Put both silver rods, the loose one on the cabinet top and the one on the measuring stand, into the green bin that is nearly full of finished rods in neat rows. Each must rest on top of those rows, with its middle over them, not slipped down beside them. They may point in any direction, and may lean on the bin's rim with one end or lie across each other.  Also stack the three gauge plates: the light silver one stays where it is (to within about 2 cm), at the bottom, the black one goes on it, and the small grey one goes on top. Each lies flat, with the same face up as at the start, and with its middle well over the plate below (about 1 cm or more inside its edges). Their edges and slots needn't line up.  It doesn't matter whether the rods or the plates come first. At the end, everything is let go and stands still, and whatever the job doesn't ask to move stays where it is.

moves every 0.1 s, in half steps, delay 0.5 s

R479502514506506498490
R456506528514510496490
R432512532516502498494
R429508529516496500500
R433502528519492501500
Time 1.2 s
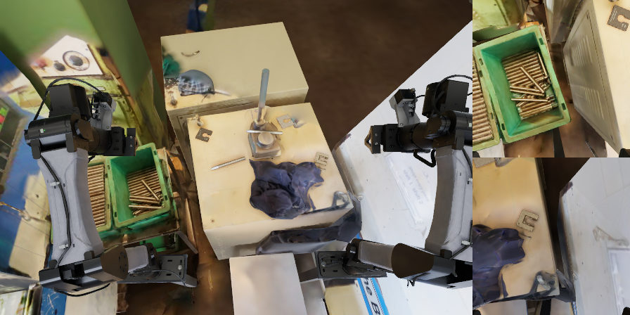C563 R599656342497589545600502502092 L424654340501590545600499502092

R452496523516496500500
R452504523513494501500
R447510526510492499500
R433522530508488500500
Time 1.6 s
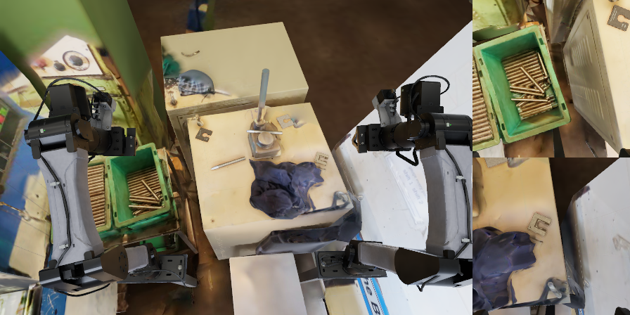C563 R589660345496589546600502506082 L424654340501590545600499502092

R451520525506492500500
R448524530506492500500
R442524530506490500500
R423528530508484500500
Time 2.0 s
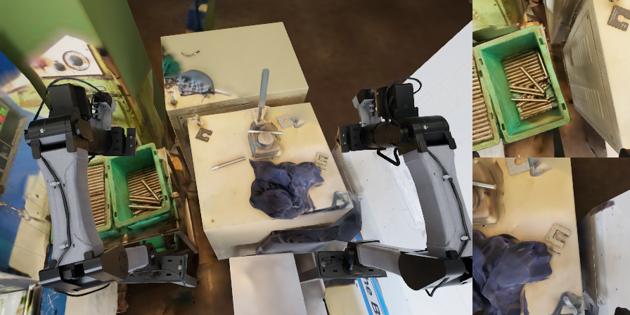C563 R579662348492587549599502513082 L424654340501590545600499502092

R443522527506490500500
R443520527508490500500
R437516529509488502500
R421522529509484502500
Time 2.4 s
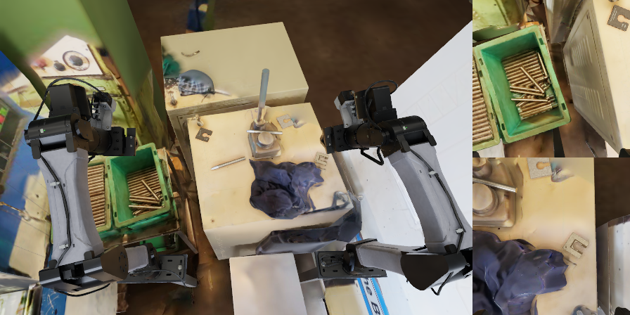C563 R569666351487586550598502522082 L424654340501590545600499502092

R438520524507488502500
R438520524509486502500
R432518524509482502500
R415522524511476501500
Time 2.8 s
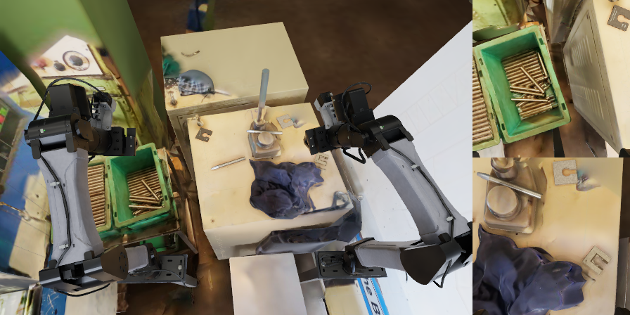C563 R559670354482585550595502531082 L424654340501590545600499502092

R433520520509480502500
R431512520509480504500
R423504522510478508500
R405502525511474510500
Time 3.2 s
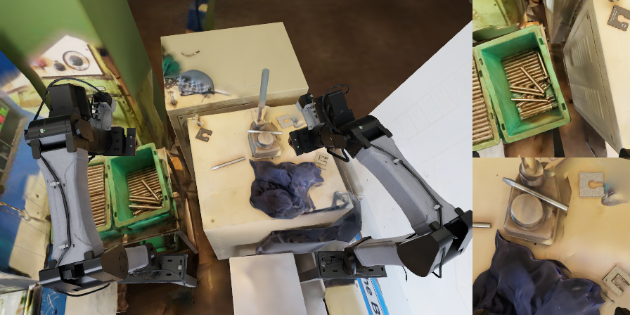C563 R548673356477584549592502540082 L424654340501590545600499502092

R421494523511478510500
R420490525511478512500
R414490529513476511500
R401500532513472511500
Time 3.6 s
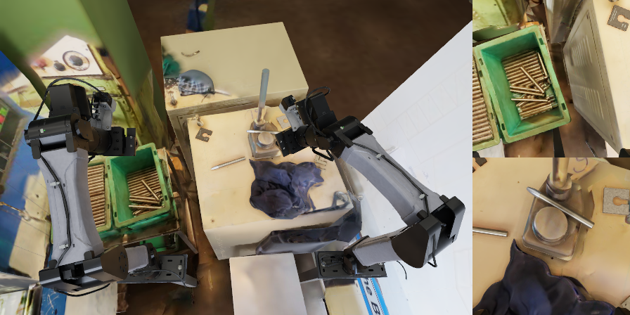C563 R538677358472583549587501548082 L424654340501590545600499502092

R419500523511476510500
R422502527511476510500
R417502532511474512500
R404508538514470513500
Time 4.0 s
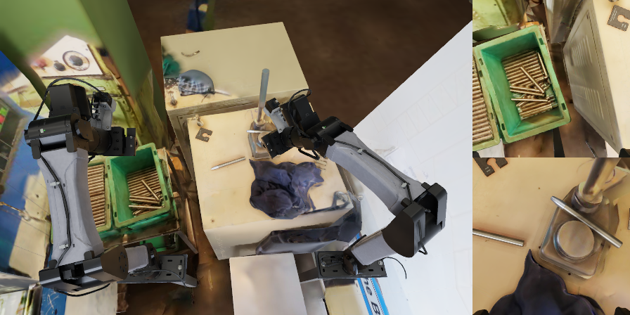C563 R528681360467582547583501556082 L424654340501590545600499502092

R422506527511476512500
R425510528511476510500
R422508535511474512500
R412518544512470513500
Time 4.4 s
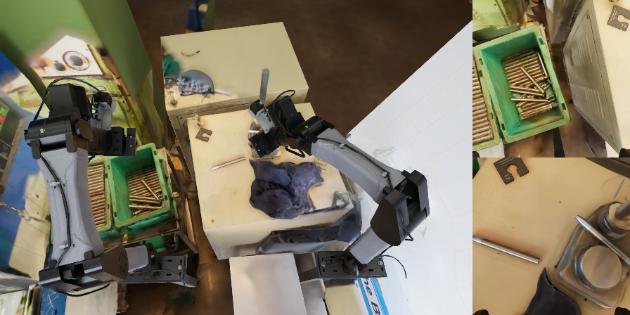C563 R518686363461581545577501564082 L424654340501590545600499502092

R430514531509476510500
R432518532509476510500
R429518537509474512500
R422526549510472514500
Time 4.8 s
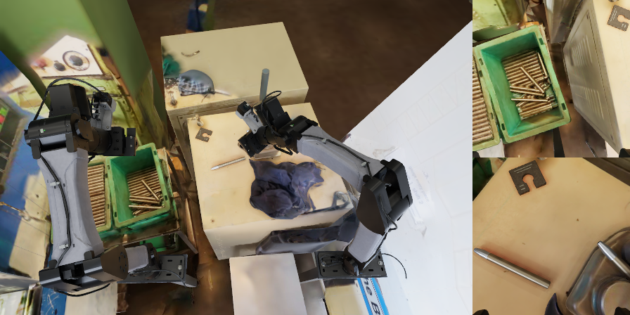C563 R509692367456579542570501571082 L424654340501590545600499502092

R439522537509476512500
R443526534507476511500
R437524537509474512500
R427526546510472514500
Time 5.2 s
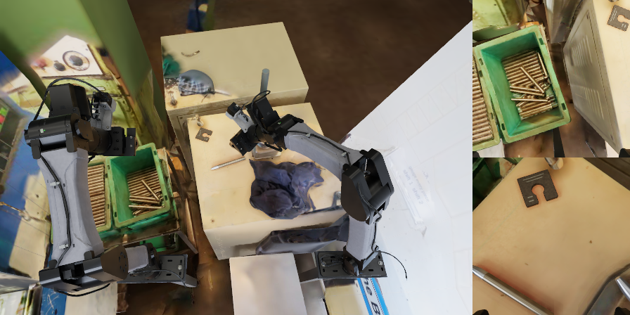C563 R501699372451578539564501577082 L424654340501590545600499502092

R441526536507476511500
R448524524504478509500
R454516520504482509500
R454512520507482511500
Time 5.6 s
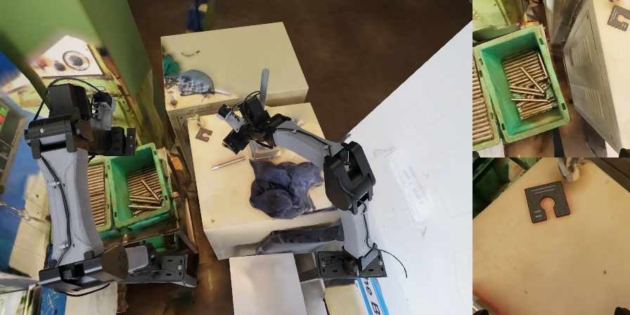C563 R493706377446577535556502583082 L424654340501590545600499502092

R459514517504484509500
R464514514504486507500
R468508511504488507500
R470506510504488507500
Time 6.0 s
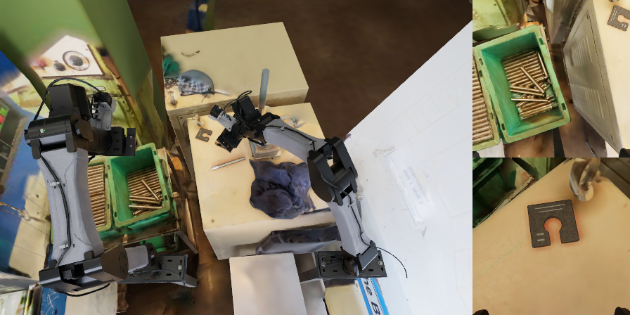C563 R486713382441575531548502587082 L424654340501590545600499502092

R471504510502488508500
R471506510502490508500
R473510507502490506500
R476508504502490506500
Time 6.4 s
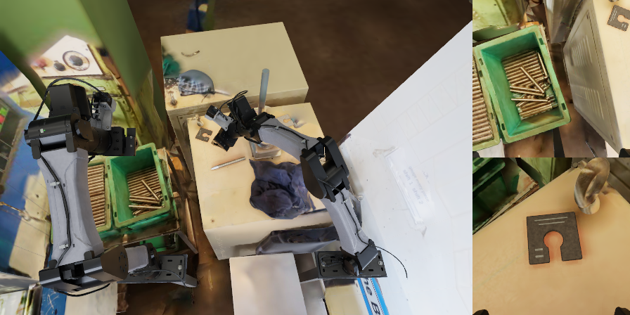C563 R482716384439574529545502589082 L424654340501590545600499502092

R480504503502492506500
R484500502502492506500
R486498502502492506500
R486498502502492506500
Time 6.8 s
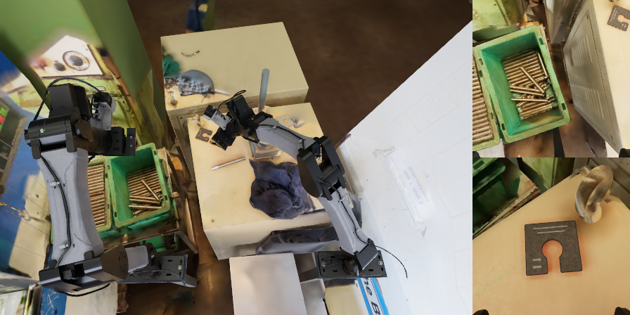C563 R480717386438573529543501590082 L424654340501590545600499502092

R484498502502492506500
R484498502502494506500
R484498502502494506500
R486498502501494504500
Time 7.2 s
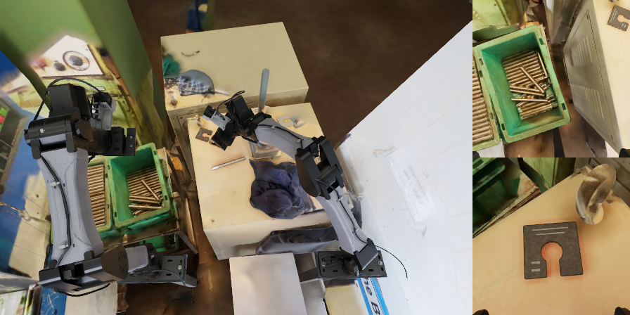C563 R480718386437573528542501591082 L424654340501590545600499502092

R486498502501494504500
R486498502502494506500
R486500502501494504500
R488500501501494504500
R488500501501494504500
R488500501501494504500
R488500501501494504500
R488500501501494504500
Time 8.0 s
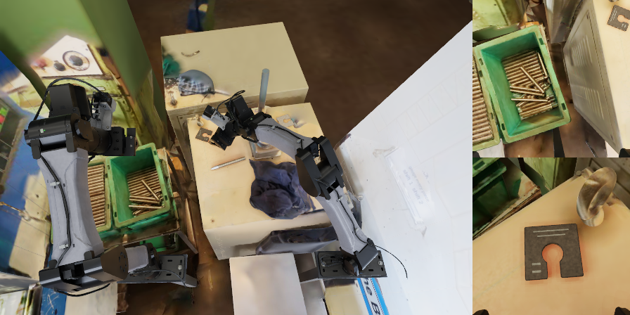C563 R479718386437572528542501591082 L424654340501590545600499502092

R488500501501494504500
R492502500
R494500500
R496498501
R496498501
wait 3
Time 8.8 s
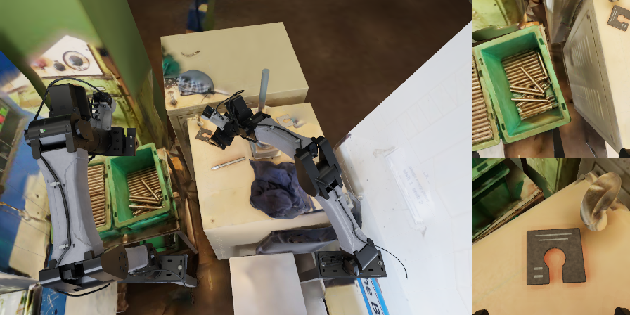C563 R478718387436572527540502592082 L424654340501590545600499502092

R473510507503496503500
R450520513505494505500
R439534518507492504500
R439542512505492505500
R459542500502494501500
R481536497498498499500
R498532492497500495500
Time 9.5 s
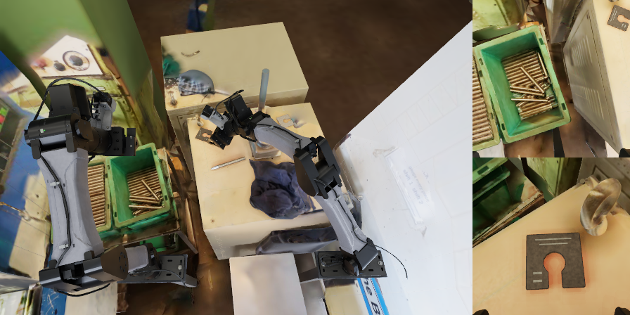C563 R477718388434570527539501592082 L424654340501590545600499502092

R502530491495500495500
R507542486492500492500
R512556482491500490500
R512556482491500488460
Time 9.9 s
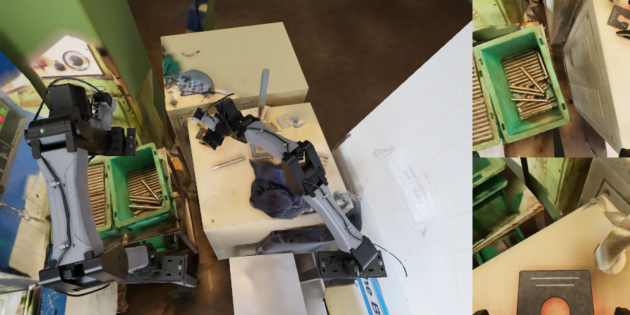C563 R469726391432569527536499593082 L424654340501590545600499502092

R514556482491500488460
R514558484491502488460
R517558485490502486460
R517558485490502486460
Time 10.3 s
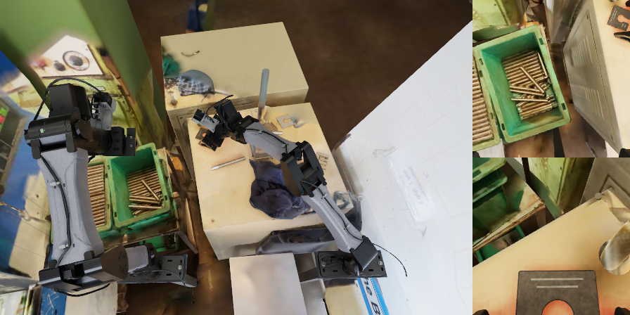C563 R468727391432569526536500593082 L424654340501590545600499502092

R516560483490502486460
R512514489496502493490
R505470495502502499490
R507442494504502501490
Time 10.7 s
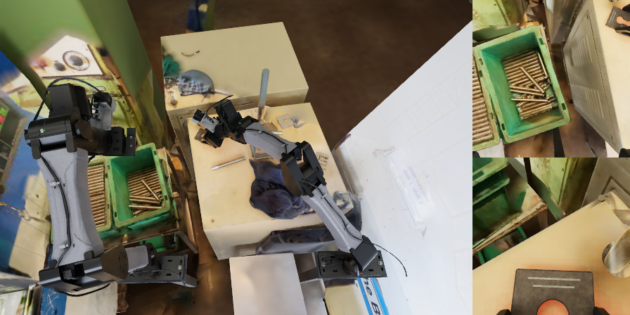C563 R468727390432568526535500594054 L424654340501590545600499502092

R506412492507502504490
R527384493510502506490
R545354497512502507490
R536358503513502509490
R546368494515502510490
R565398479510502508490
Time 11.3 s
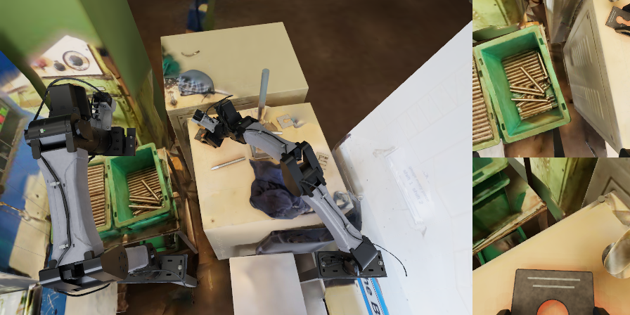C563 R468727390431568526535500594054 L424654340501590545600499502092

R581420460507500504490
R554420478510500508490
R549408481513498511490
R552404476514498513490
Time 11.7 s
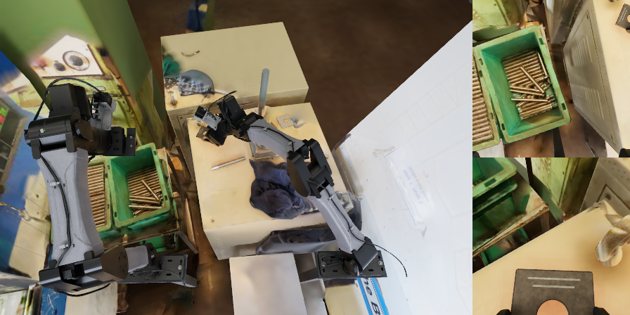C563 R471717388431567527535499594054 L424654340501590545600499502092

R568410461511496512490
R556414471513498511490
R554414471513498511490
R557420466511496510490
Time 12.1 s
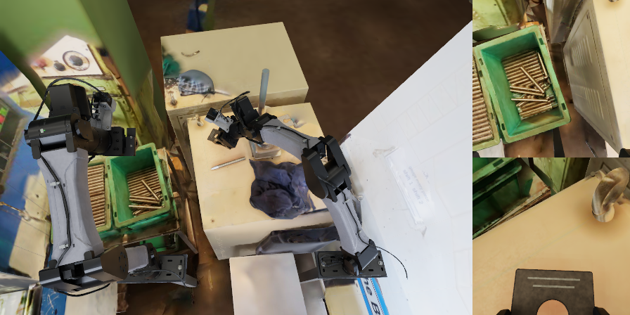C563 R482715382434570525536500593054 L424654340501590545600499502092

R570426453508496506490
R559432464508498506490
R560436460505498505490
R563446450501496504490
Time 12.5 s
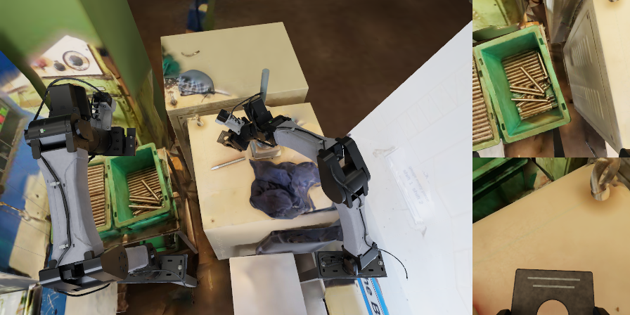C563 R492710377433570525535500594054 L424654340501590545600499502092

R576456437496496501490
R564458446
R567456447499496502490
R571456446501494502490
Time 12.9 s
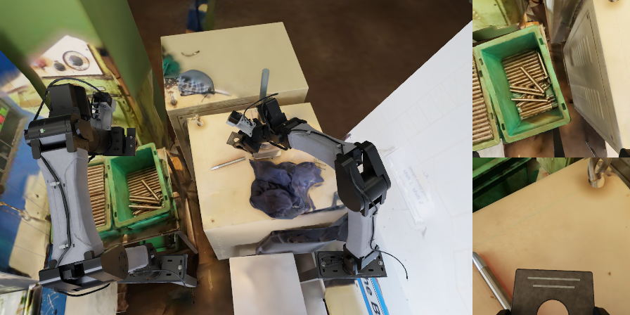C563 R501705372432569525535500594054 L424654340501590545600499502092

R586458440501494502490
R568460451501494502490
R568464459501492504490
R573470462501492504490
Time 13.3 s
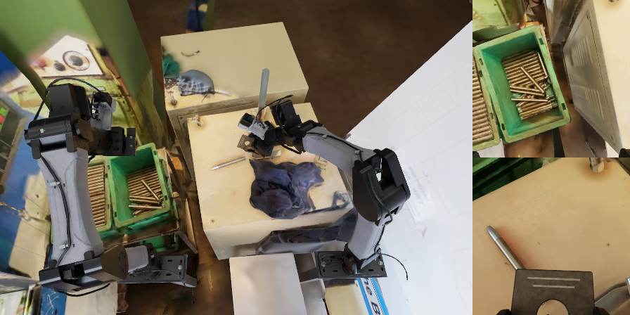C563 R511701367433570524534501594054 L424654340501590545600499502092

R591476460499492502490
R568476461499494502490
R558482478501492504490
R556494494499492504490
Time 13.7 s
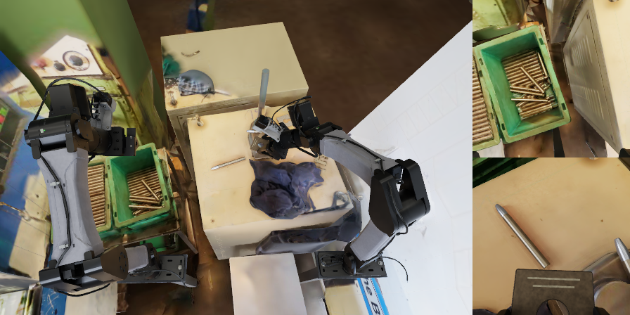C563 R521698363432570524534500594054 L424654340501590545600499502092

R568502507497492503490
R555502506497494503490
R542508518497494503490
R534512526497492505490
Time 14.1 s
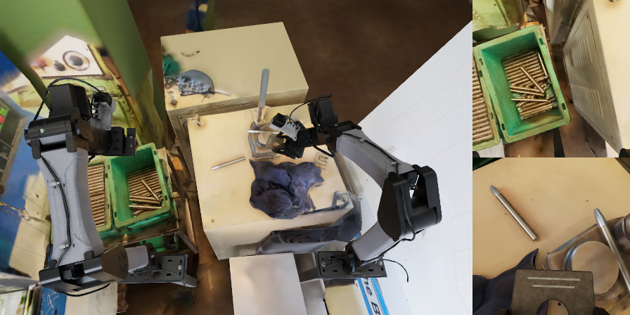C563 R534696363432569525534499594054 L424654340501590545600499502092

R540516541497494505490
R535512530497496505490
R531514531495496503490
R520516536495494505490
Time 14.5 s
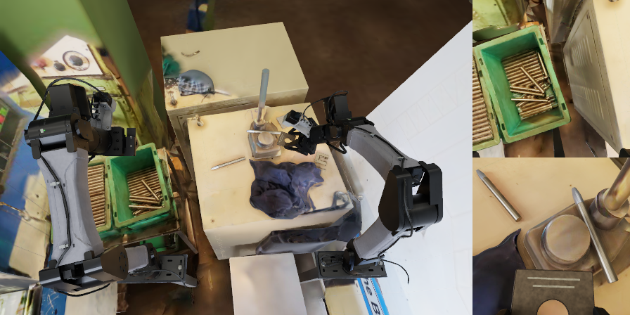C563 R544697367432569525534499594054 L424654340501590545600499502092

R520522553495494505490
R519520534495496503490
R519520532493496504490
R514518538493496506490
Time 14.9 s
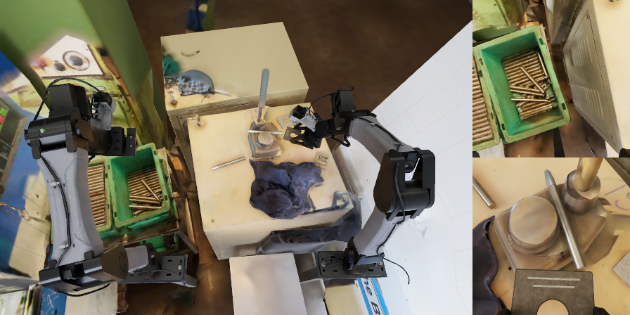C563 R551702376432569525533498594054 L424654340501590545600499502092

R513522550495496505490
R514522536493498506490
R510518524491498504490
R507512517491496506490
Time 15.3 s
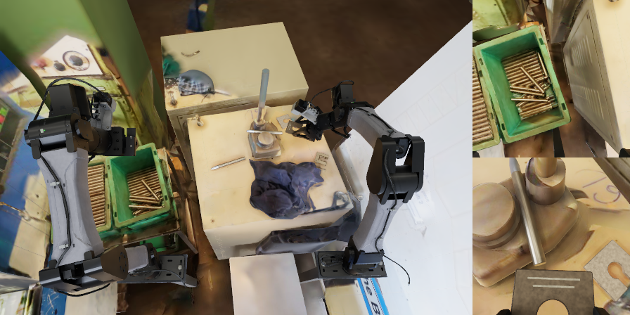C563 R554707386432569525532497595054 L424654340501590545600499502092

R505508517493496506490
R507508511491498506490
R507506504489498505490
R506504498489498505490
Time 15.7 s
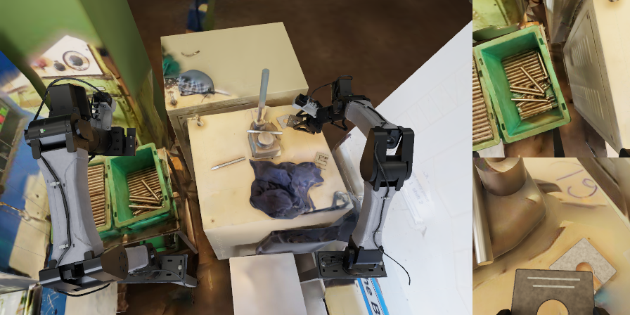C563 R556712396432569525531496595054 L424654340501590545600499502092

R503502497489498507490
R502502493489498507490
R503502495489500507490
R505502495489500507490
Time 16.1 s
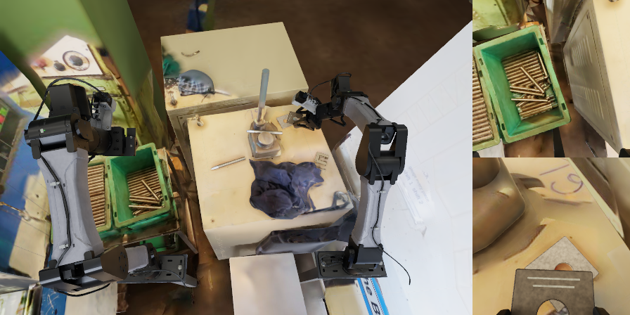C563 R557715403432569525530495595054 L424654340501590545600499502092

R502500491491500506490
R501496487491500506490
R500494484491498506490
R499494482489498507490
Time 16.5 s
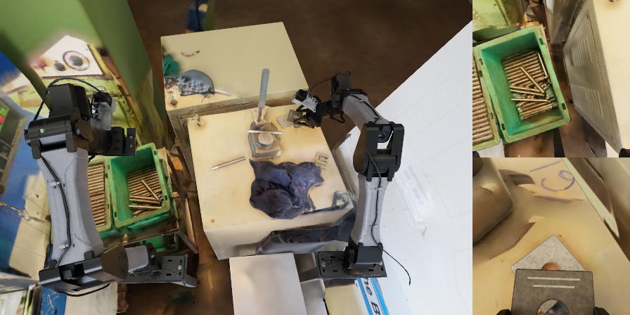C563 R558717406432569525530495595054 L424654340501590545600499502092

R500494484489500507490
R499494482489500505490
R499494482489500505490
R501494481489500505490
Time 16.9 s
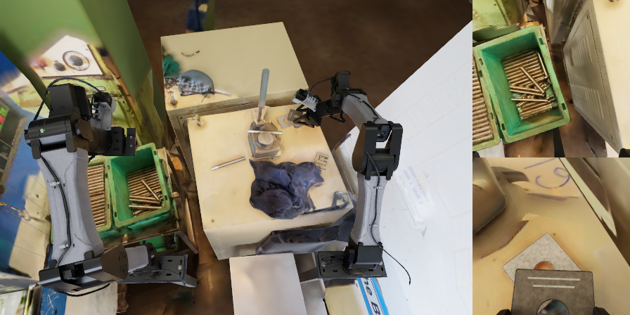C563 R559717407432569525530495595054 L424654340501590545600499502092

R499496482491500506490
R499496482491500506490
R499496482491500504490
R501498479489500505490
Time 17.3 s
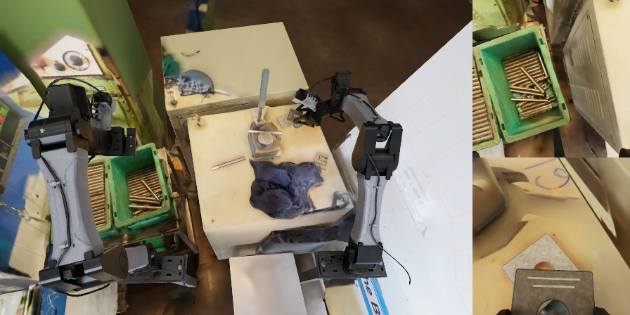C563 R558717407432569525530495595054 L424654340501590545600499502092

R501498479489500505490
R501498479489500505490
R499498482489500505490
R499496482489500505490
R500496484491500506490
R500496485493500506490
R501496487493500506490
R501496487493500504490
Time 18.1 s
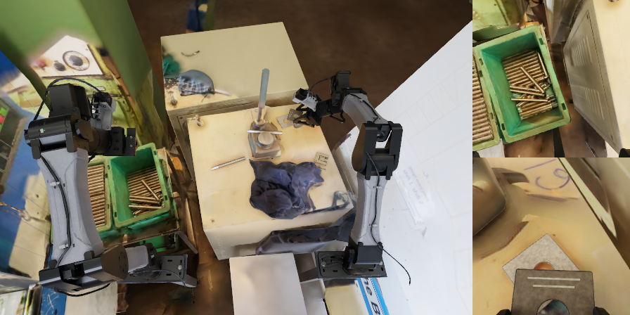C563 R558717407432569525530495595054 L424654340501590545600499502092

R499496488493500504490
R499496488493500504490
R499496488495500503490
R499496488495500503490
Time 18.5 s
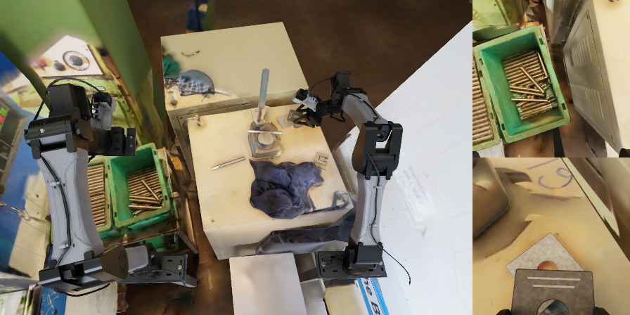C563 R559717406432569524530496595054 L424654340501590545600499502092

R499496488495500503490
R499496488493500504490
R474504488491496504490
R450512490489494505490
R439522495489494507490
R433528495487494505490
R445528494487494505490
R464522495489498505490
R481516492491500504490
R487516491489502505490
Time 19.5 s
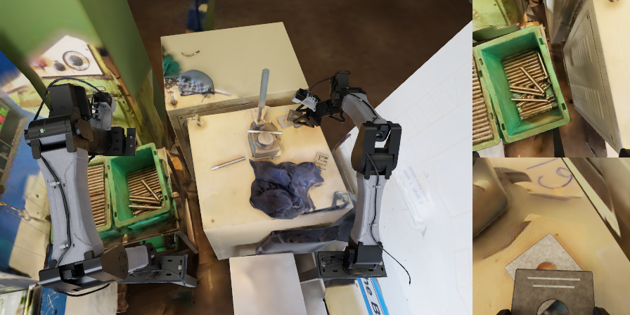C563 R557718407431569523529497596054 L424654340501590545600499502092

R493518489488502503490
R495524487486502502490
R493514489490502501518
R494508491492502502518
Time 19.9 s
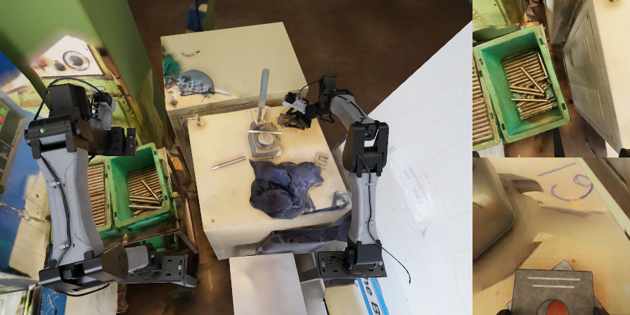C563 R550724407430569518525501597054 L424654340501590545600499502092

R494462493494504502517
R495420497499506502500
R503416510503516495500
R511422520508528490500
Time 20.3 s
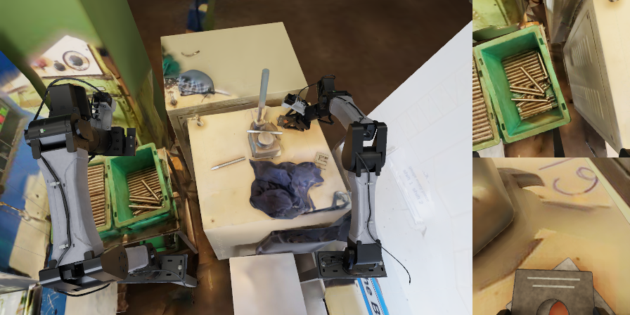C563 R550726406430569516525502597054 L424654340501590545600499502092

R515422510507540486500
R518428497504550484500
R521440484502554485494
R524448481503558487494
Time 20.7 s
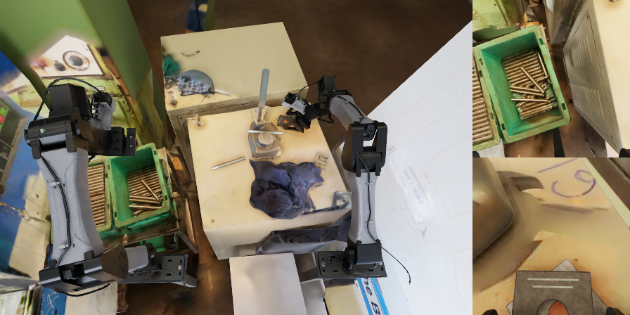C563 R550724407430569517526503596071 L424654340501590545600499502092

R533458477503560487500
R538466473501562487500
R542470470501562487500
R541472468501562487500
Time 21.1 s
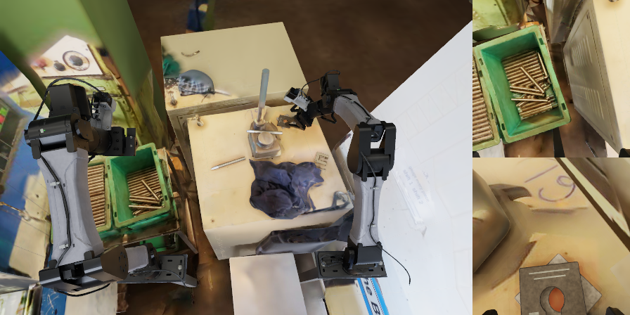C563 R552718405436572526541503591070 L424654340501590545600499502092

R541472467501562487500
R543474466501562489500
R544476464499562490500
R546478463499560490500
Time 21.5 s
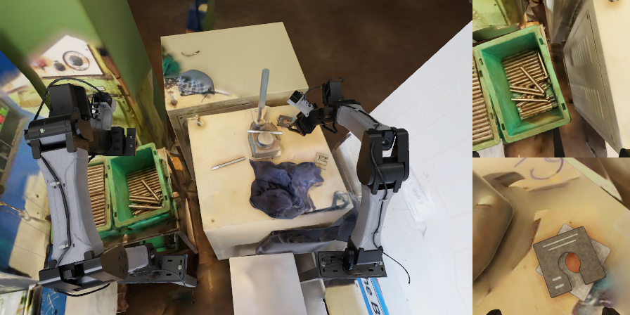C563 R555716398448578536562505578066 L424654340501590545600499502092

R548480461497560490500
R546482455495560489500
R547484450493560489500
R548486446493560489500
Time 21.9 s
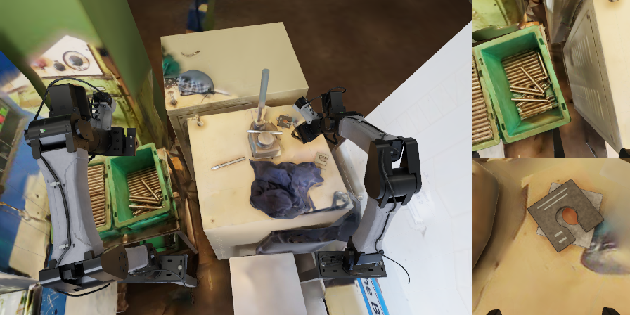C563 R560717389462582542580506560066 L424654340501590545600499502092

R549490444491560490500
R551492441489560490500
R551492441490560492500
R550492439490560492500
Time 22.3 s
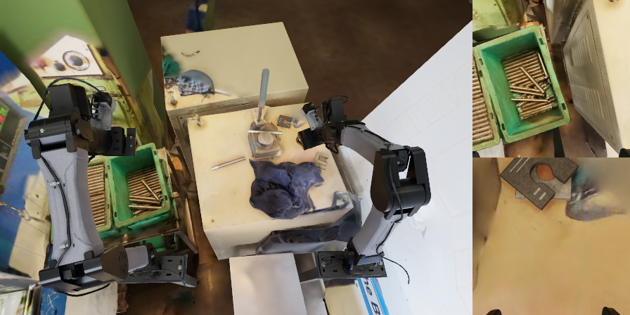C563 R565717382475586544592507539066 L424654340501590545600499502092

R550490439492560492500
R547490444492556492500
R541490452494546493500
R538490457496536493500
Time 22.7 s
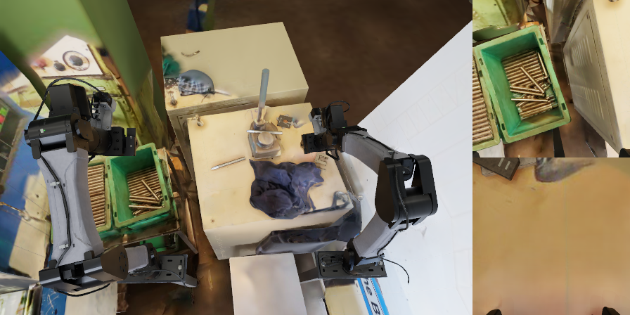C563 R569718375487589543599507516066 L424654340501590545600499502092

R535492460498530492500
R535490462499526490500
R535490466499524490500
R535490468499522490500
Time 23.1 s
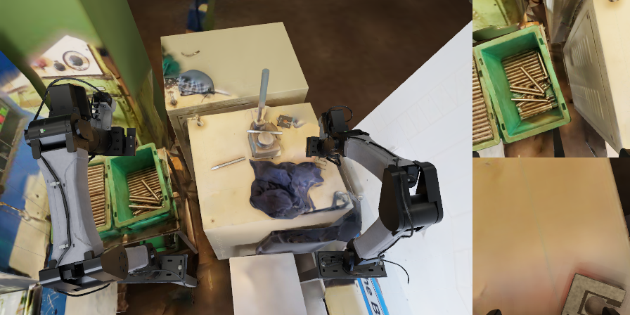C563 R573718369496592539599508492066 L424654340501590545600499502092

R535490468499520490500
R535490466499520490500
R532488471501516489500
R529488476501514489500
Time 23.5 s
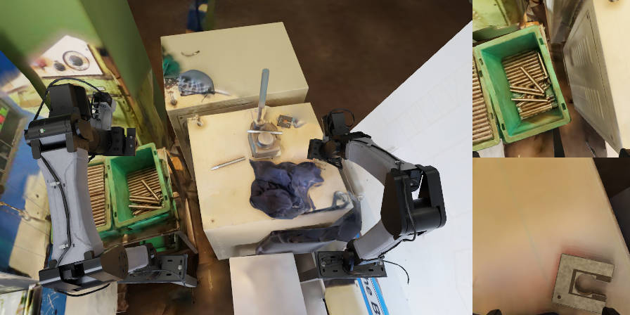C563 R575718365499593537598509481066 L424654340501590545600499502092

R528490480503512489500
R528490482503512489500
R528490482503512487500
R527488487503512489500
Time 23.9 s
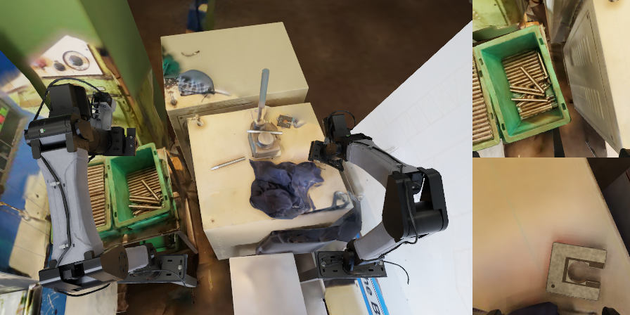C563 R576718363500593536597509477066 L424654340501590545600499502092

R527488487503510489500
R526488487503510489500
R526488487503510489500
R526488487503510489500
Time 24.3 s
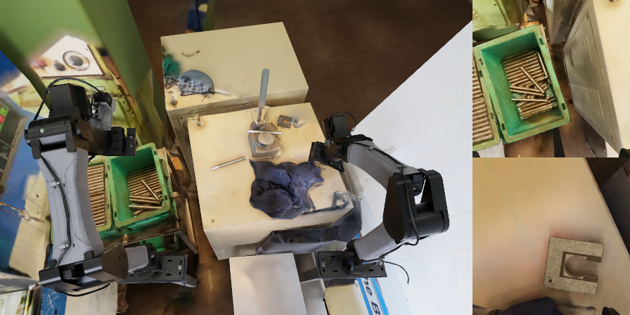C563 R576718362500594535597509476066 L424654340501590545600499502092

R526488487503510489500
R526486487503510489500
R524488488503508489500
R518494491502506491500
R514500492500506494500
R512502491498506494500
R513500493498504494500
